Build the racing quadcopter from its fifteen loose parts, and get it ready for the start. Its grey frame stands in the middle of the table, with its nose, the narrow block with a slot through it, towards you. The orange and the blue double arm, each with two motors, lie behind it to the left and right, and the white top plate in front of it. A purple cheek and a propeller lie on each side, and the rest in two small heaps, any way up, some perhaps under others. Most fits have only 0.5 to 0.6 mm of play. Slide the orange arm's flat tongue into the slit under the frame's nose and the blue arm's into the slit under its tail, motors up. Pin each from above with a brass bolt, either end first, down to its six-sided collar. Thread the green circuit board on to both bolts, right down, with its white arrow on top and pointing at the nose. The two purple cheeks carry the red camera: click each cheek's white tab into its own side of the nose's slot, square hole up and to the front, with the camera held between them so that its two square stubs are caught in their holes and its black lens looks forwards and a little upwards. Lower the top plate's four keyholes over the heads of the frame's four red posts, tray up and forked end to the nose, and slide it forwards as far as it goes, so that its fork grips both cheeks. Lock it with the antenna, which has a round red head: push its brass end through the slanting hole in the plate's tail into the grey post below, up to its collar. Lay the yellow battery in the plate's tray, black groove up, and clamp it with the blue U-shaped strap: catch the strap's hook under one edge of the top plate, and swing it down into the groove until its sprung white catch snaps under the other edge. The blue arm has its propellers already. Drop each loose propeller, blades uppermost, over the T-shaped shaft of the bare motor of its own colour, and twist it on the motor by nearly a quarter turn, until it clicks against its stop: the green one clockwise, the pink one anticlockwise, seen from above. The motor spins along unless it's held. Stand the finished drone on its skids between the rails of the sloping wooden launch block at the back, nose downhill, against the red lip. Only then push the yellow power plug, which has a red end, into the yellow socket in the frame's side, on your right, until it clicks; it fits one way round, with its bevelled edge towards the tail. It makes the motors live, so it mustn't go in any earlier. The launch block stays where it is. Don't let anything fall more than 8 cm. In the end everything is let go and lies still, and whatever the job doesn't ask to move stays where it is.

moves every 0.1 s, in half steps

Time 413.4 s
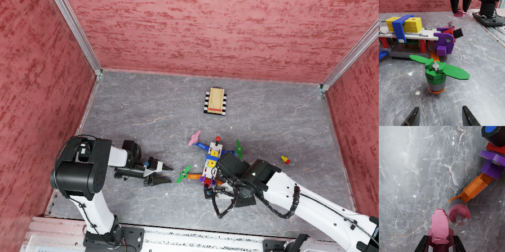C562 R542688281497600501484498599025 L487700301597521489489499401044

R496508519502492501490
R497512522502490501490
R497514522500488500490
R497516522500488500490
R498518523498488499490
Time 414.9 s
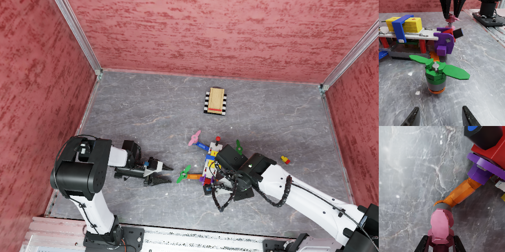C562 R542691287497600502477498597025 L487700301597521489489499401044

hold
hold
hold
R498502499
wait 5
R498504499
R496506499
R496510499500498500490
R496514499
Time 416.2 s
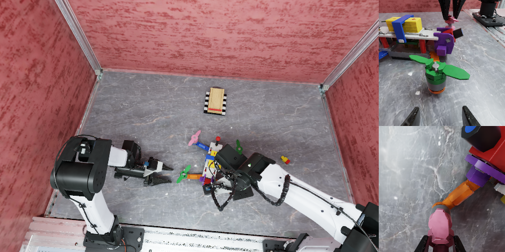C562 R541692287497600502476498597025 L487700301597521489489499401044

R497516501
R498518499
R501522496
R502526494
R502526494
R502526494
R502526494
R502526494
R499522497
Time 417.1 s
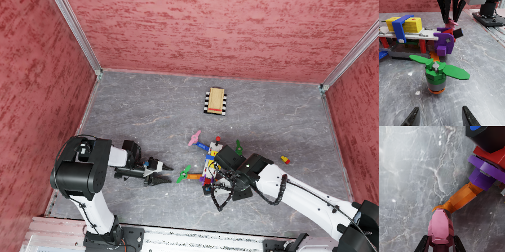C562 R541694287497600501476498597025 L487700301597521489489499401044

R499512497
R501506496
R502504497
R502502497
hold
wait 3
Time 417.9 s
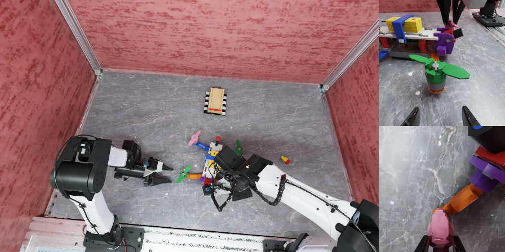C562 R541695287497600502476498597025 L487700301597521489489499401044

hold
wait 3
R501502498498484499490
R503502499498468499490
R502500501500454500490
R502500501500448500490
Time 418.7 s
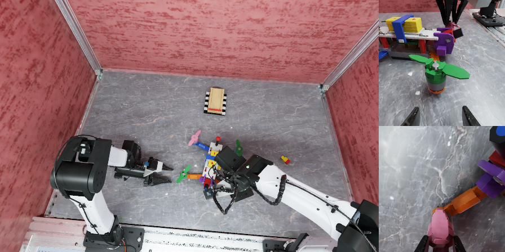C562 R541695287497600501462497593025 L487700301597521489489499401044

R500500500500456500490 L492486494499502502500
R500500500500468500490 L485472490496502502500
R500500500500482500517 L478462497497502508500
R500500500499490502517 L474458502498500513500
R500498500499496502513 L483450510519502525491
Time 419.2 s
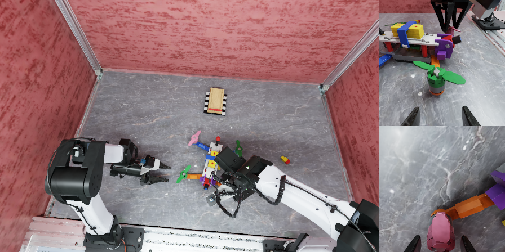C562 R542696287496600501447497585040 L484694301596524489489499401042

R499494502 L496446517540504537491
R499492504 L517442514566510548485
R499492504 L533450508581512556490
R503474499498500499500 L549466500585512557485
R505456496497502498500 L551476507588508556490
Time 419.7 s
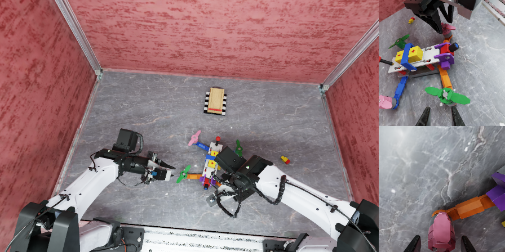C562 R541695287496600501446497584040 L491679299586551497473541413019

R494438484493498510500 L552482519587504550488
R484430470490494522500 L553484529586500545493
R500430451486500549500 L559484538583496538493
R515430440483506573500 L565478543584494534500
R531450448480518586500 L587468539580494521494
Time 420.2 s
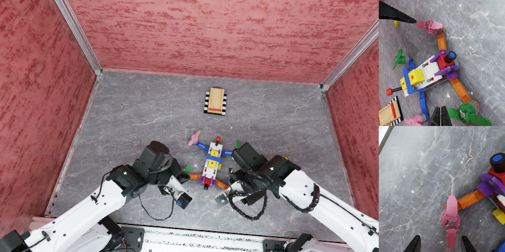C562 R544684281473596495451490587040 L504678294571569514447565445002

R525468461481520591500 L607454535576494509500
R508480481483518591500 L632468524562498499500
R497482493488516594500 L649484513548500494500
R495480504494518596500 L631512511532498493500
R498478510500520598500 L612524514523494492500
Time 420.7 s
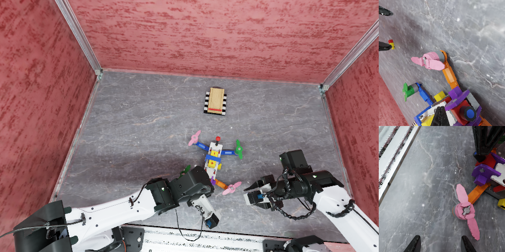C562 R552685279428569497479483596040 L525686286564574522433568469000

R505492518501524590500 L579516523515492489500
R510506524498528587500 L565506526514492487500
R510524531490530574500 L552480526511492484500
R509534536487530561500 L548466526513492482500
R497532539491522545500 L541460526511492481500
